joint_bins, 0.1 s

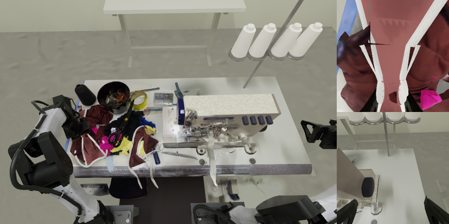R joints -65 92 96 -61 -49 -48, 272 -514 312, 84 -1 -54, -2 -100 -2, 92. L joints 23 119 86 -55 0 -8, 365 383 31, 3 2 -100, 51 -86 0, 34. Camera 57 -20 816, 47 -1 -88, -3 -100 0

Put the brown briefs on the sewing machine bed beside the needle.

128 128 128 128 128 128 255 128 128 128 128 128 128 54
